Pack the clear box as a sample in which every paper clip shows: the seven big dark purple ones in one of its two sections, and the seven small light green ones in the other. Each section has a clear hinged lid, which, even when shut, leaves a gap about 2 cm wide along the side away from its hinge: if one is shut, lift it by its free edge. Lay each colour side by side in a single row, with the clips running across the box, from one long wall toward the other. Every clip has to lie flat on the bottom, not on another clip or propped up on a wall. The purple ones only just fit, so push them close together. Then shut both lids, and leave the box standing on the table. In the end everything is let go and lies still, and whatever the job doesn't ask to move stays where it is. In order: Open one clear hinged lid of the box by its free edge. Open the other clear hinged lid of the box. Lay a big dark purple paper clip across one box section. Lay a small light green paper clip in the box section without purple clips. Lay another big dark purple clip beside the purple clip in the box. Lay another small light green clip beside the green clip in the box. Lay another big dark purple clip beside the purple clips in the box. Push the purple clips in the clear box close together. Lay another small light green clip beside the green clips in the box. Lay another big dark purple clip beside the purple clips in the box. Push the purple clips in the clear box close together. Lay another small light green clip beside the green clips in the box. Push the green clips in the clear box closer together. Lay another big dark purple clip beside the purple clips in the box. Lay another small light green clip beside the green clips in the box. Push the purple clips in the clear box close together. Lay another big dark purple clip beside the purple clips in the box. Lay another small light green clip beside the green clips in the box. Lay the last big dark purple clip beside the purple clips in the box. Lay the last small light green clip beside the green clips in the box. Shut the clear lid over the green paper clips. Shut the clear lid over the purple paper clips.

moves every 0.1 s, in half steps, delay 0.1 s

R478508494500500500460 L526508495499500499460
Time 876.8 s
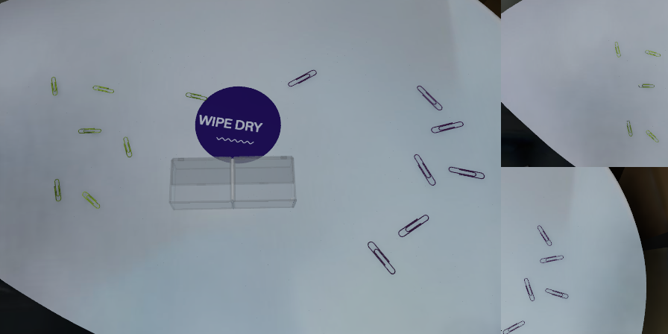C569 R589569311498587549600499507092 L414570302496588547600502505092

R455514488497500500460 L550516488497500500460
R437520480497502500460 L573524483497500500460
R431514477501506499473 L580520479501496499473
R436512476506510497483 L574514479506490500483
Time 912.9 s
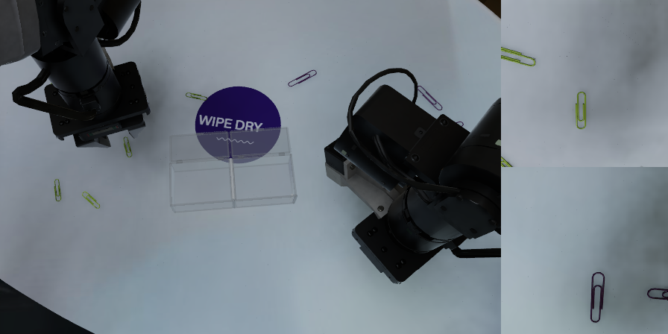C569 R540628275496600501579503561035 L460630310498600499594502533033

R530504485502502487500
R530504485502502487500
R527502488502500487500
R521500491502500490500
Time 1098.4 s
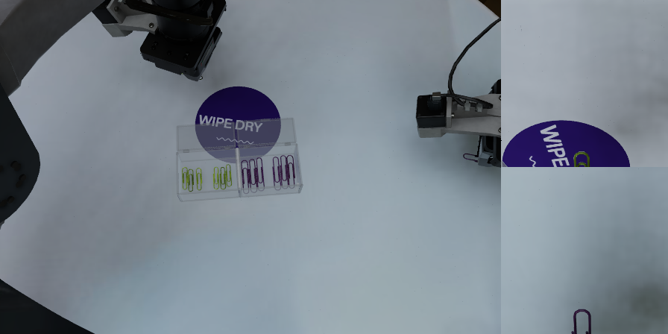C569 R576630304498600501521499598009 L484625331498600498539503592007

L511448413500566500500
L512460420501564499500
L516460432504564496500
L521456441509564492500
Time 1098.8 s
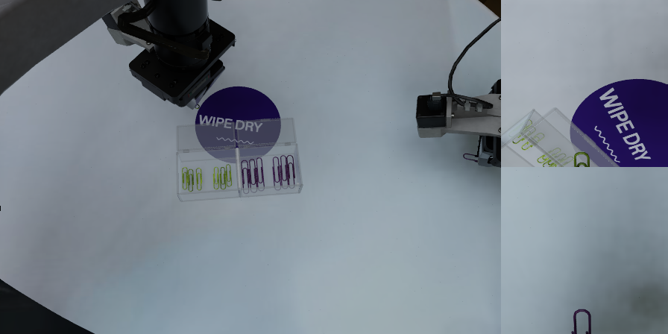C569 R576630304498600501521499598009 L484622317494600493563509577007

L525456445512564489500
L525458445512564489500
L525474445512566489500
L525488448510564488500
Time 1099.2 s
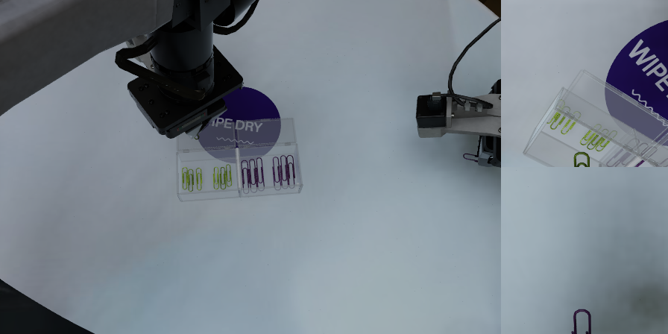C569 R576630304498600501521499598009 L485622307493600493582509556007

L522486465512548489500
L523492481513542488500
L524494494513538485500
L520498492512536486500
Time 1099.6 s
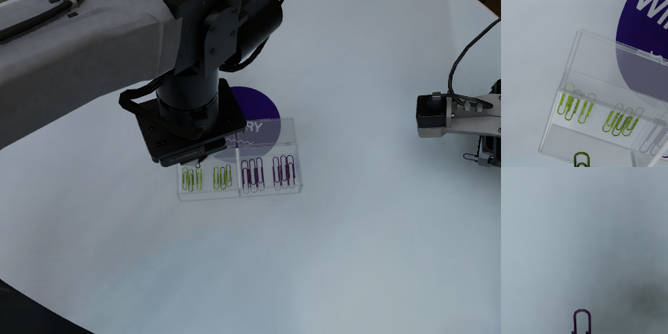C569 R576630304498600501521499598009 L485626300492599493592510537007

L523494495512534486500
L526486498513528488500
L525480501514528486500
L524478502513528488500
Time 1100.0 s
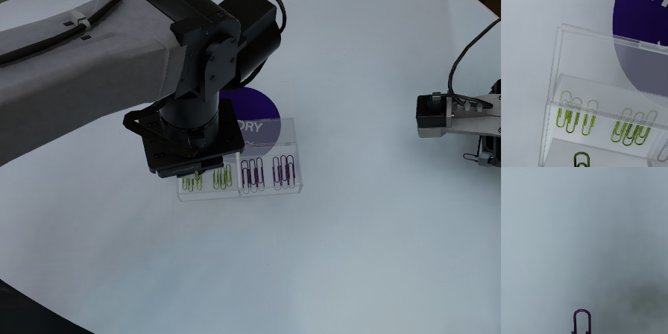C569 R576630304498600501521499598009 L485630298493600494596509526007

L520480503512528486500
L520482506510528488500
L520484503510530488500
L520480503512526489500
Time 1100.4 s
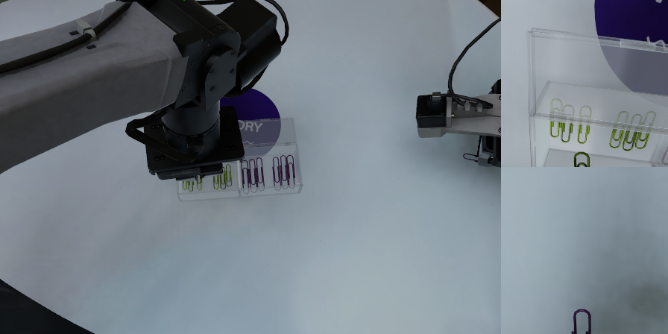C569 R576630304498600501521499598009 L485633298493600495598507516007

L520478503510520490500
L520472503510514490500
L520470503510510490500
L520470503510510490500
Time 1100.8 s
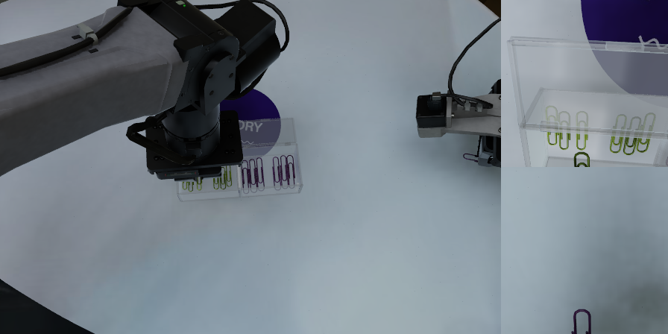C569 R576630304498600501521499598009 L485634298494600495599507511007

L518470502510510490500
L516472502509508492500
L510478504506504494500
L504490502
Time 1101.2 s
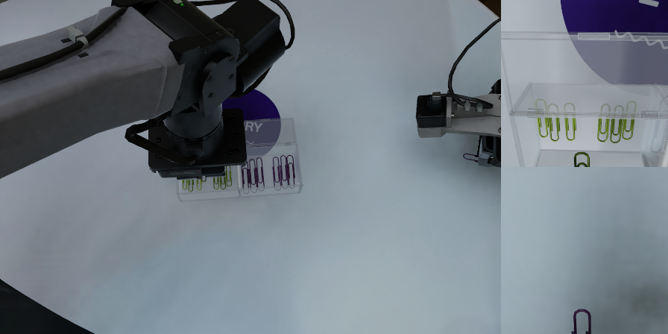C569 R576630304498600501521499598009 L487631298497600499600503507007

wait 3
L500506506
L497514508
L497526508
L497536506
L496538501
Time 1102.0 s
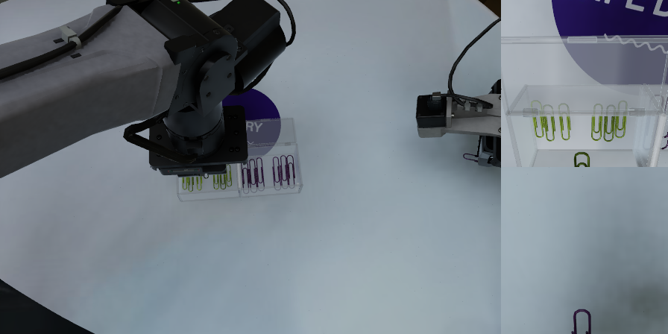C569 R576630304498600501521499598009 L488631299499600501600501506007

L494540500
L493540501
L493544501
L492546500496500504500
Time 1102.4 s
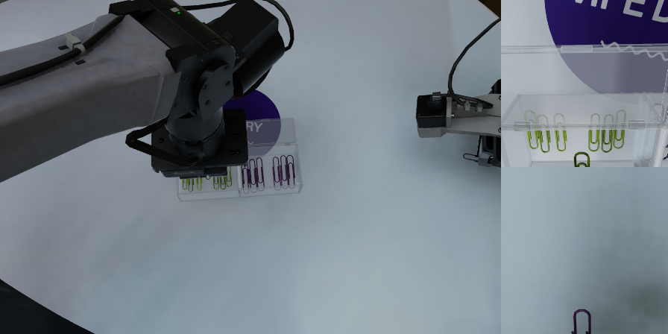C569 R576630304498600501521499598009 L488633299500600502600500506007

L492546500496500504500
L492544497494500506500
L490544498494498506500
L490542498493498504500
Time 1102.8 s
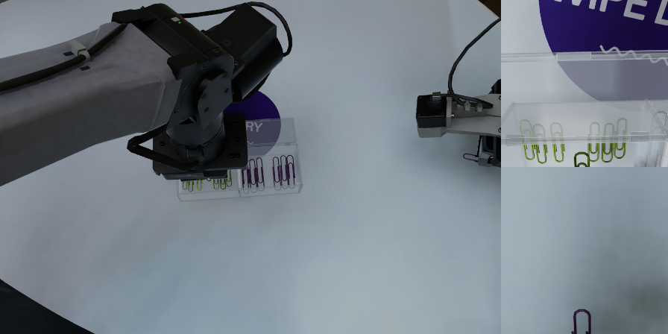C569 R576630304498600501521499598009 L488635300500600503600499506007

L489540497493498504500
L490536496491498505500
L492534494491498505500
L492534494491498505500
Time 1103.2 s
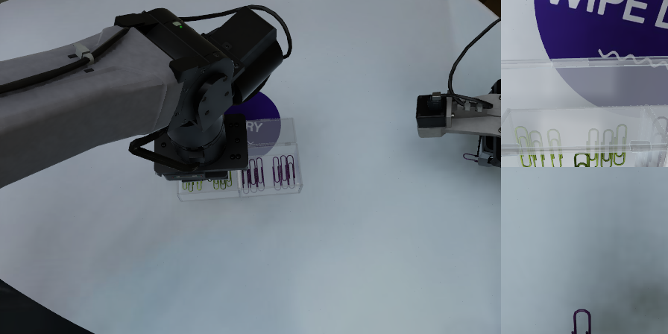C569 R576630304498600501521499598009 L488636300501600503600499505007

L492532494491498505500
L492526494494498506500
L493516496
L496506498
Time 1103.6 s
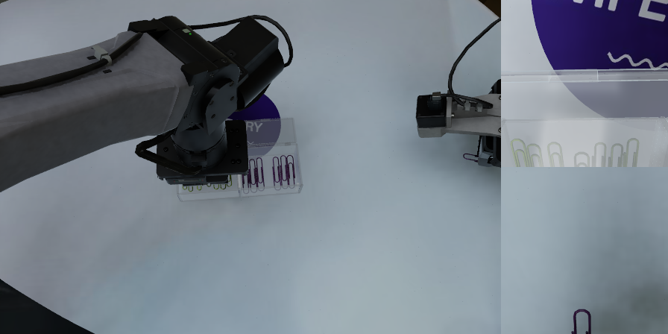C569 R576630304498600501521499598009 L488639299498600500600502505007

hold
hold
L497500500500498500514
L497500500500498500506
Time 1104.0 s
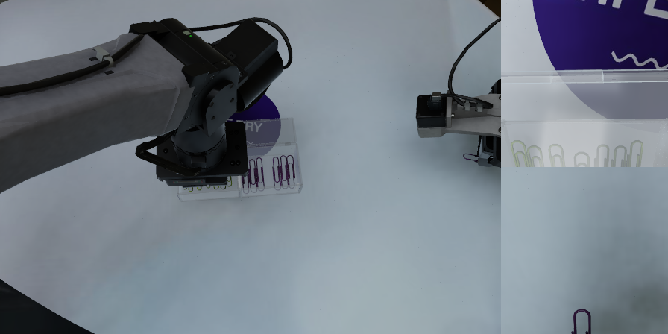C569 R576630304498600501521499598009 L488640299498600500600502505009

hold
hold
hold
hold
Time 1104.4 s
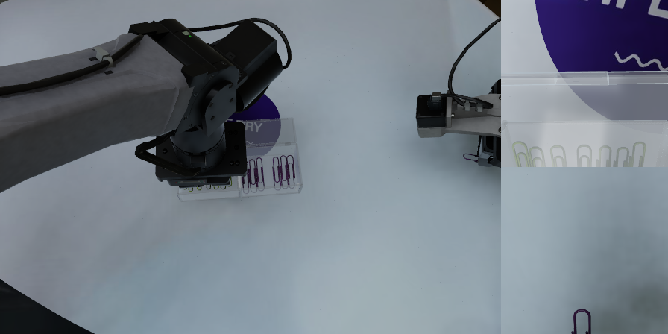C569 R576630304498600501521499598009 L487640299498600500600502506013

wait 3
L501486501
L501472501
L501442501
L501414501
L501404501
R475466499500510500500 L499390496
R451432497500518500500 L493380490
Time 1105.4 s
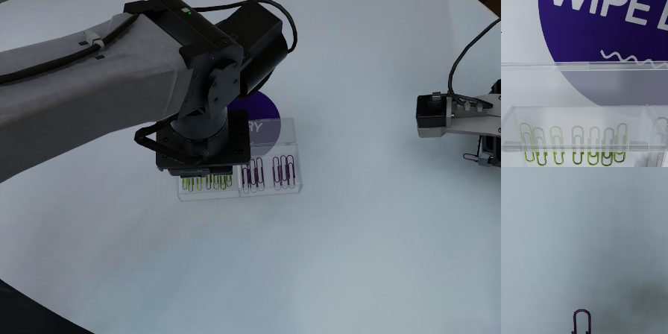C569 R575629304498600501521499598009 L488633300498600500600502506013

R427428495500522500500 L476400490
R418446481496526498500 L459426486
R420468468490528498500 L444452482
R450482471489526497500 L455466482
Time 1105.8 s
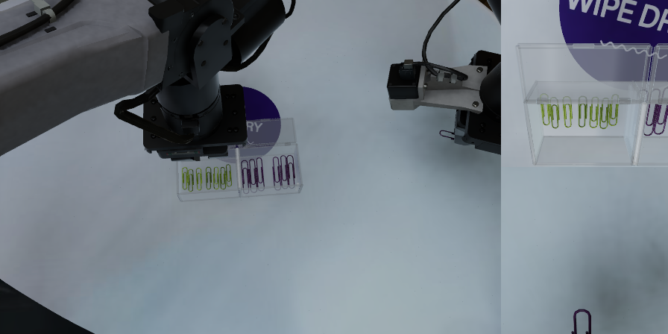C569 R563620306497600506526495596009 L487623301499600501600501508013

R450492479492526497500 L441476479497506503500
R441498482492526497500 L428478480497508503500
R421498484493526498500 L413476481499508501500
R444498487494520497500 L439472489501508499500
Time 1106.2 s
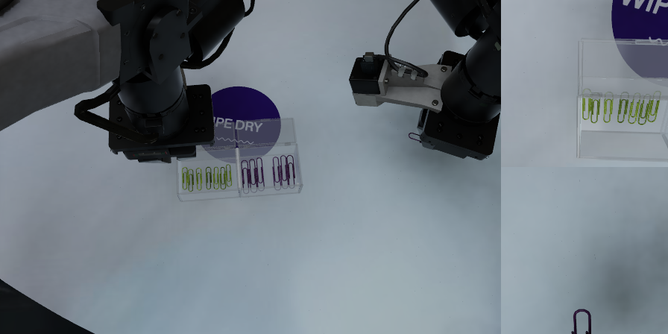C569 R552619305498600504535497594009 L477622300497600499599503510013

R447498487496524498500 L441474487501510499500
R441498487496526498500 L438478487501512499500
R421498490496526498500 L420482485501510499500
R442498489497520497500 L442478492503510497500
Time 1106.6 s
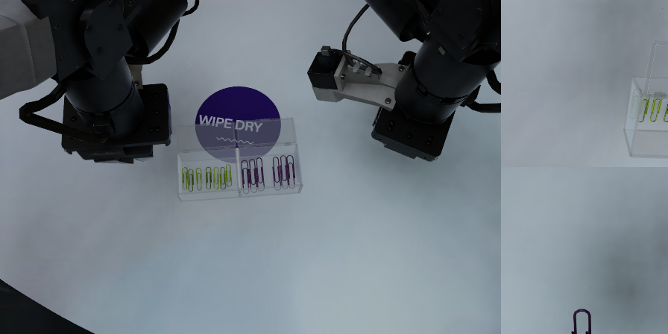C569 R541618304498600504543497590009 L466622299497600498599503510013

R445498489496522496500 L446478493503512497500
R442498489496524496500 L442480494503512497500
R424498493497526497500 L425484488501512499500
R445502489496518496500 L442482492504510499500
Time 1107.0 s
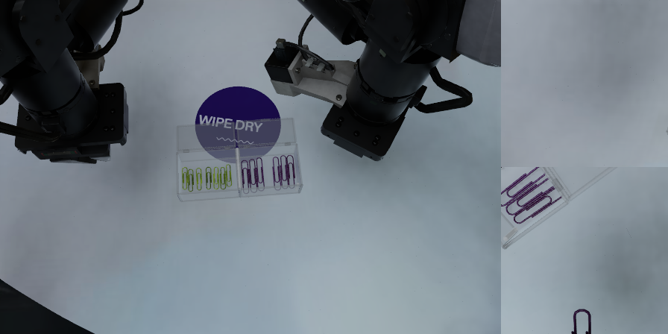C569 R529618304498600504550497587009 L455621299497600498599503510013

R449506487496520496500 L448482492504512499500
R445508489496522496500 L442486492504514499500
R432510490496524496500 L432488493504512499500
R445510486496518496500 L444486496504510499500
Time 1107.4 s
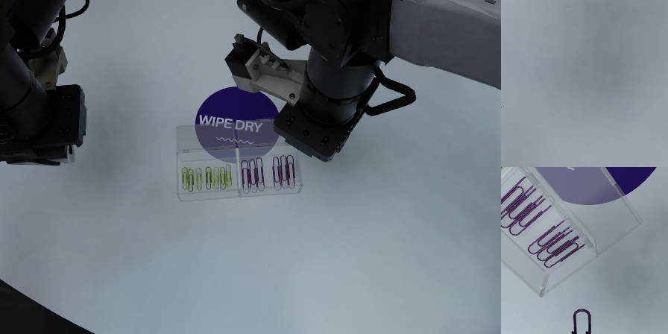C569 R518619304498600504556497583009 L445621298498600497599503511013

R462518486496520496500 L462494498507512499500
R476522490496520496500 L473502498507514499500
R475524491496520496500 L473508498507512499500
R473524492499516496500 L476504504508510500500
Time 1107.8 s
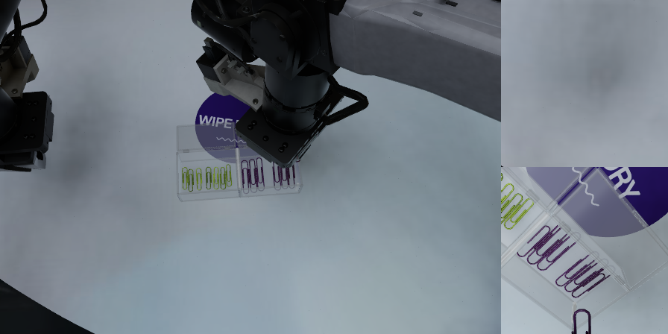C569 R511622303499600503563498578009 L437623297498600495599503510013

R476516495500514497500 L483496508510510499500
R484516498501512499500 L491490508510508499500
R490516501500514500500 L497486508510508499500
R493520504500514500500 L501486507508508500500
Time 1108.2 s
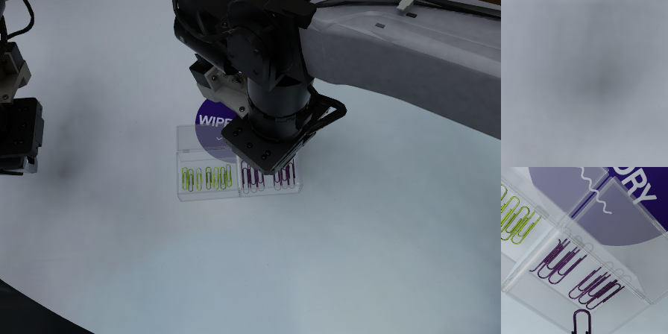C569 R508624302501600502567498574009 L434625297498600496600502509013

R494524503501514499500 L500484506508506500500
R494528503501514499500 L501484504508506500500
R496526501501510499500 L501484504507506499500
R499524499501506499500 L500488503506506500500
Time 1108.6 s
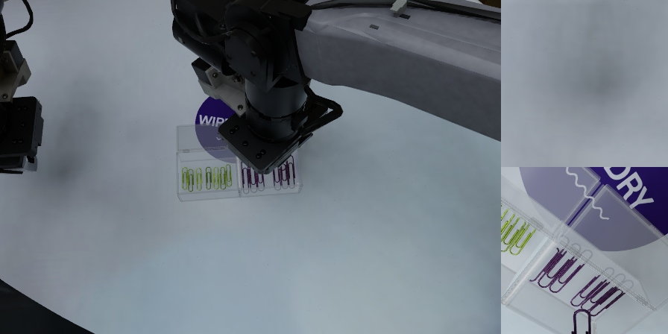C569 R507626303500600503571498570009 L434625297498600497600502508013

R503524497 L501492501
R504522496
R503518497
R503518497
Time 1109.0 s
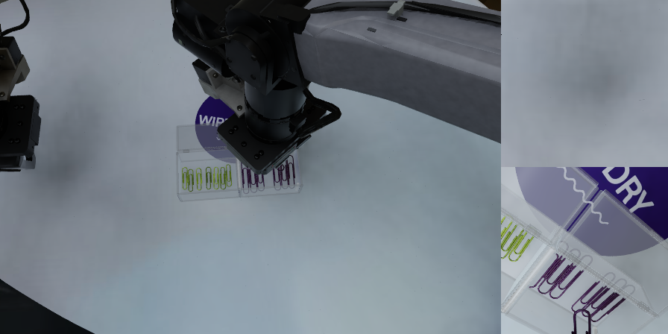C569 R507627303500600503573498569009 L434624298498600499600502506013

R503514497
R502510496
R500506497
hold
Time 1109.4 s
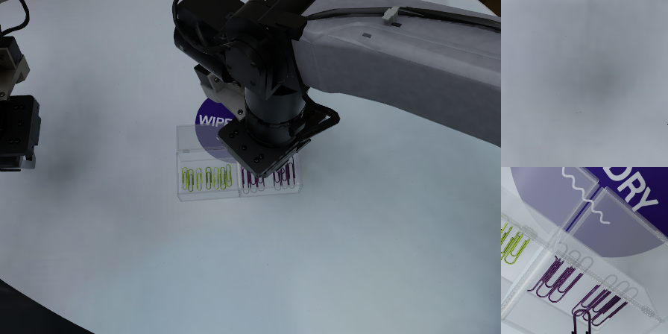C569 R507628302500600503573498568009 L434624298498600499600502506013

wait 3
R504508504
R508516509
R508524509
R505530509
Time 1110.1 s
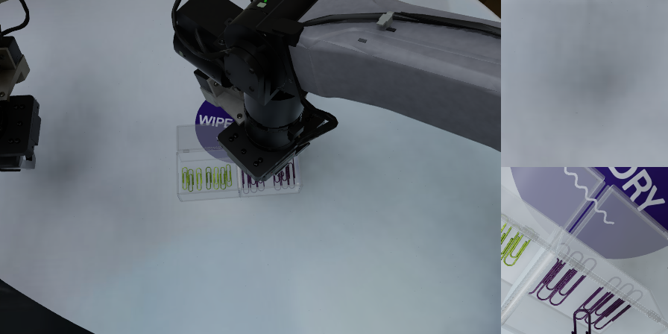C569 R507630302501600502573498568009 L434623298498600499600502506013

R501528507501514501500
R498526510501528501500
R498514510501526501500
R498512510503534503500
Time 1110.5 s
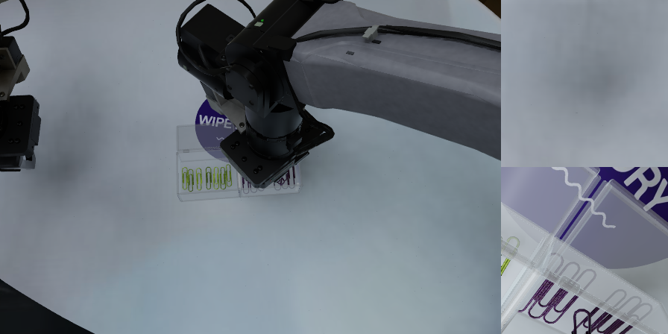C569 R508635302502600502577498564009 L434623298498600499600502506013

R500512508501542501500
R501508507501534501500
R500506508501538501500
R501508507501544501500
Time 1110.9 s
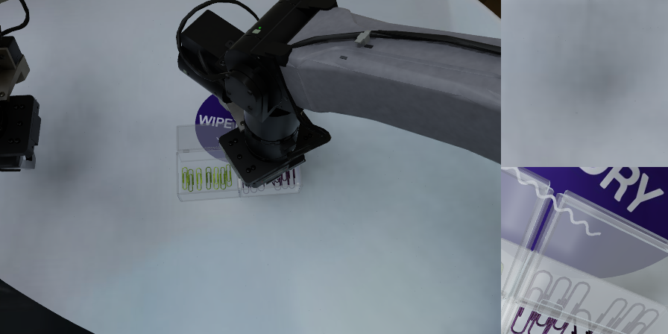C569 R507637302502600502586497551009 L434623298498600499600502506013

R501510507501554501500
R503512506500558500500
R501508507500558500500
R503506506500558500500
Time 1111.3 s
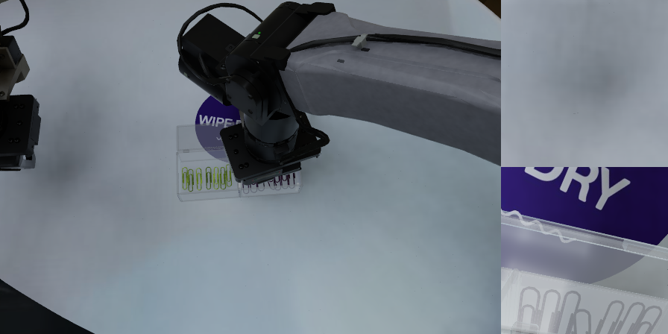C569 R507638302502600502596497529009 L434623298498600499600502506013

R503502506501542501500
R503500506501528501500
R503498506500516500500
R504496507500508500500
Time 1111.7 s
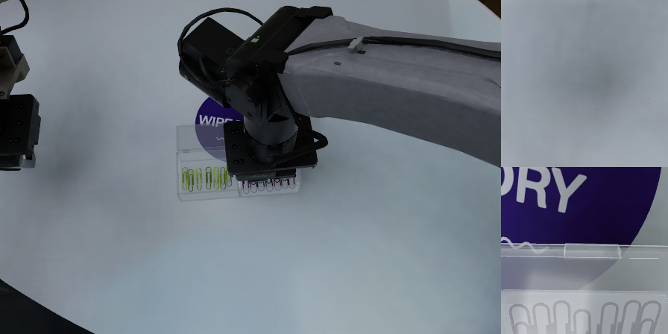C569 R507639302503600502599497511009 L434623298498600499600502506013

R503496506
R503496506
R503496506
R503496506
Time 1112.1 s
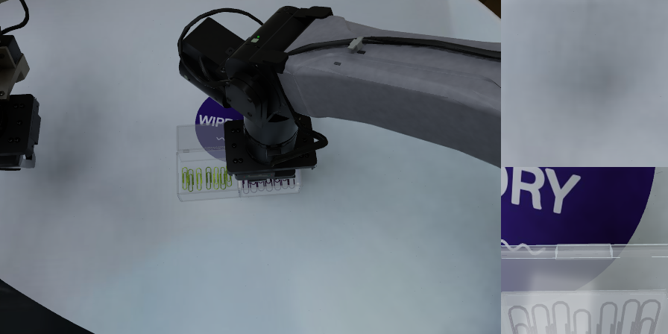C569 R507639302503600501600497509009 L434623298498600499600502506013

R503496506
R503496506
R501496504
R500496503
R499496501
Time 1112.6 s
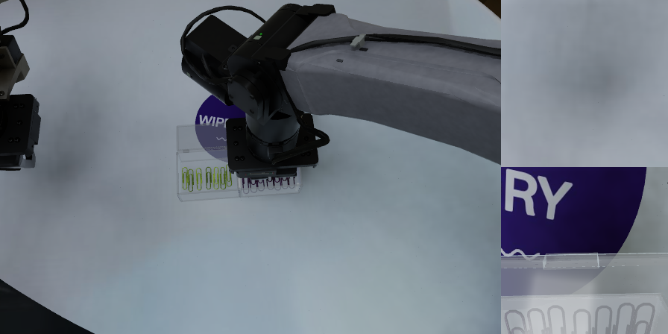C569 R507639303503600501600497508009 L434623298498600499600502506013

hold
hold
hold
hold
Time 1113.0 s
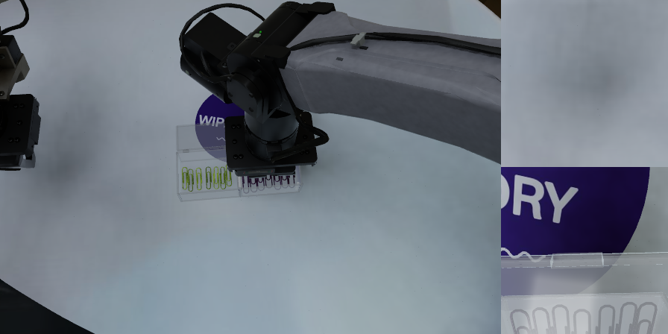C569 R507639303503600502600497508009 L434623298498600499600502506013

hold
hold
R501500499500500500506
R501500499500500500506
hold
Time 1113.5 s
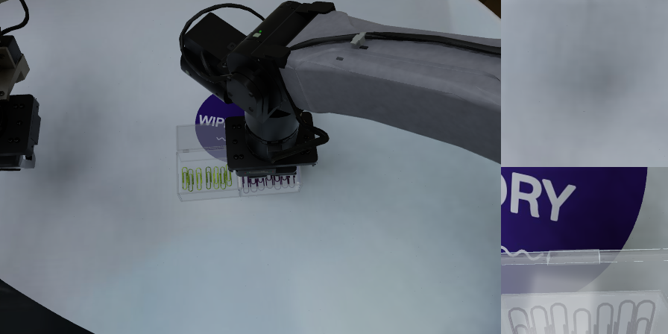C569 R507639303503600502600497508012 L434623298498600499600502506013

hold
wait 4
R501486499
R501474499
R500436500
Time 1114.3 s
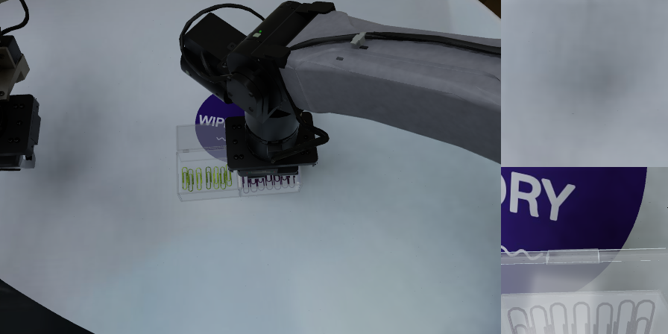C569 R507639303503600501600497508014 L434623298498600499600502506013

R497400503
R497380503
R504376496
R493410481
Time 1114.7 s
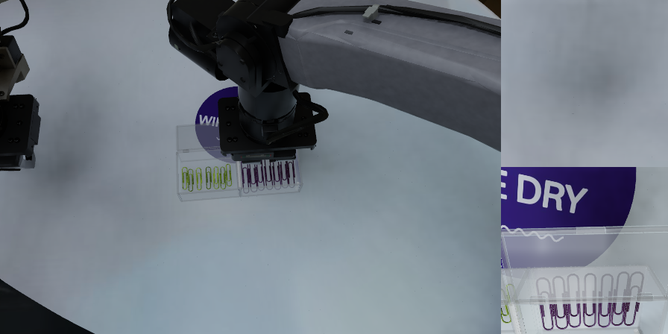C569 R505629304503600501600497508014 L434623298498600499600502506013

R482442476
R472470471
R474484472
R471494475
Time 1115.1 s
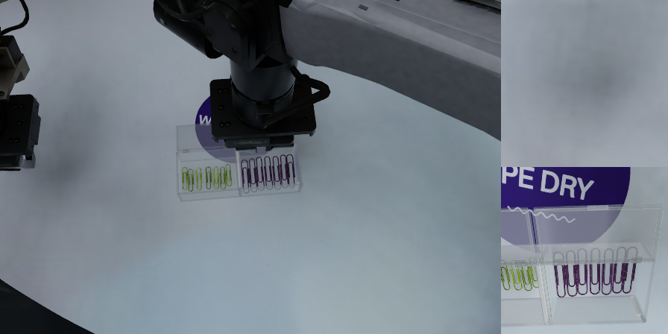C569 R503620304503600502600497508014 L434623298498600499600502506013

R474502481
R475506485
R475506485
R475504485
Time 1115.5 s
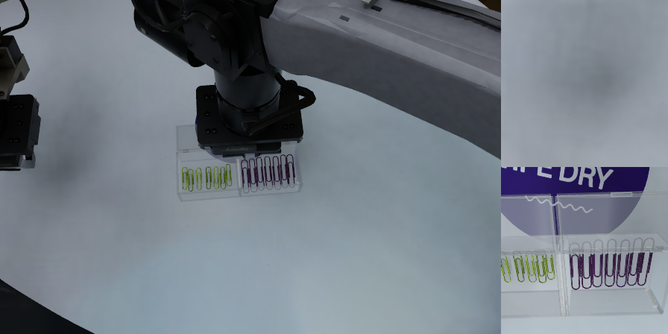C569 R500620302503600502600497508014 L434623298498600499600502506013

R474504484
R474504484
R479502487
R485500487
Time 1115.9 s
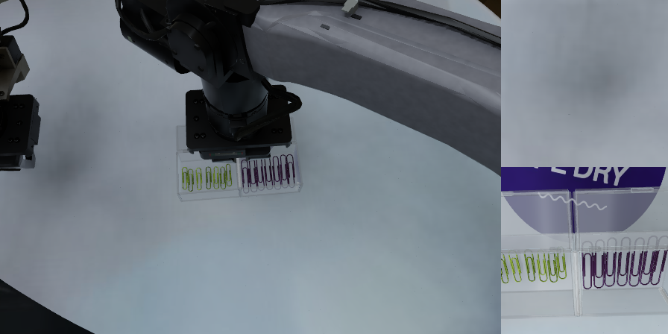C569 R498621301503600502600497507014 L434623298498600499600502506013

R490500490
R490500490
R490500490
R490500490
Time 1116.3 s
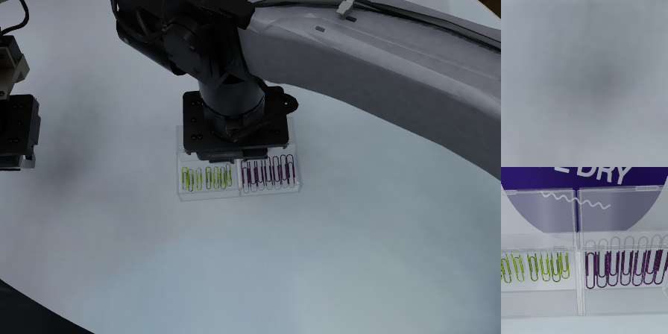C569 R497621301503600502600497507014 L434623298498600499600502506013

R492500491
R494500494
hold
hold
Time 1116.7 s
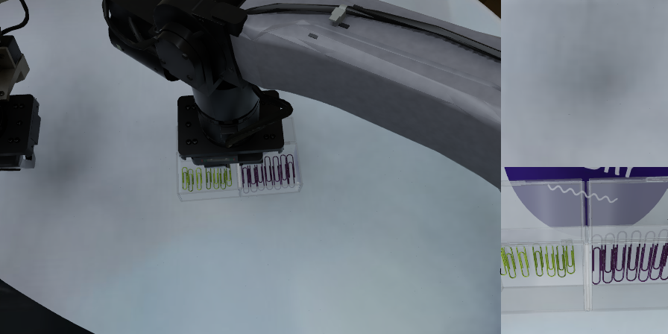C569 R496621300503600502600497507014 L434623298498600499600502506013

hold
hold
R503484500500484508516 L513480505496514493540
R504466499500470514516 L527458508493528484540
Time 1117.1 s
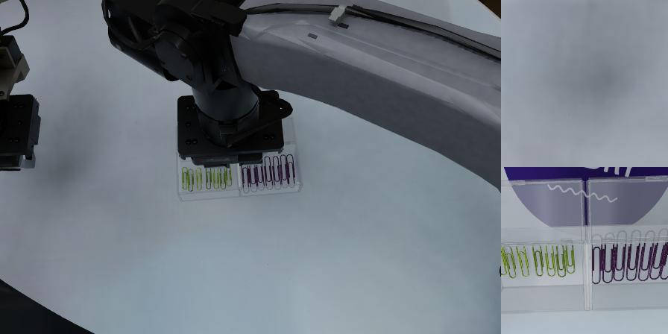C569 R496621299503600502600497507017 L434623298498600499600502506022

R506452497499456523509 L546446514489540477540
R509436495502450528500 L565454510482548473526
R514436498505448534500 L579484502475552471517
R511444503509446538500 L586506498474556470500
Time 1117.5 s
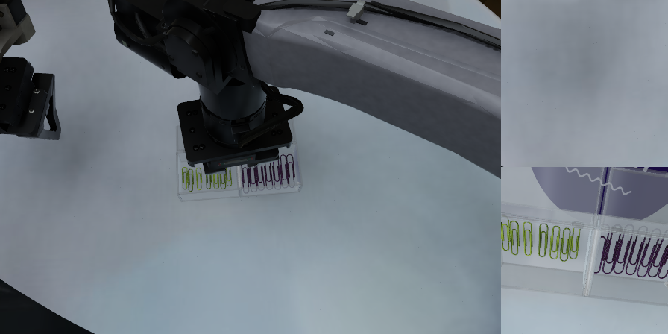C569 R497618297498600499597502525030 L439612304506600501599494489076

R507462504510446540500 L588516496477554467500
R498474507512444541500 L586516501480554464500
R494478508516444543500 L586514506485552461500
R491476511519444546500 L589512509487552460500
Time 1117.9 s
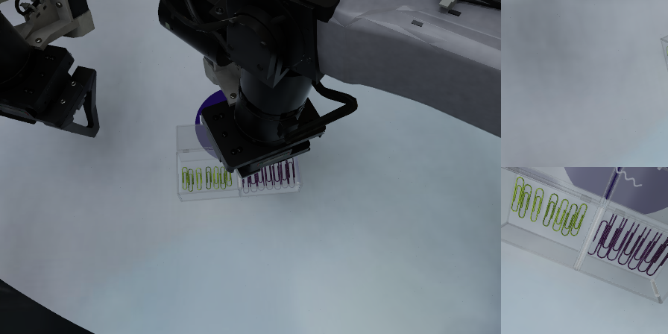C569 R502615296488599496587513547030 L450612306517598491592481465078

R491472511523444547500 L589512509488552459500
R488468514524446549500 L592512509488552459500
R487468512527446549500 L590514508490550457500
R487468512527446549500 L592514506491550456500
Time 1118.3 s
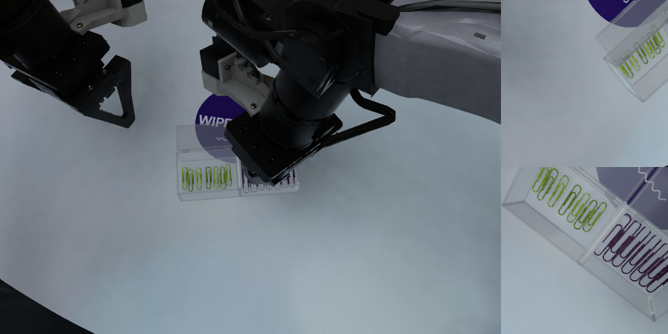C569 R504616295475597495572522566030 L461612310530594484576467444078

R488468511530446549500 L590512505493548455500
R487466512531446550500 L590512505493548455500
R488470511533444543500 L590520505494546453500
R488472511536444535500 L590530505495546452500
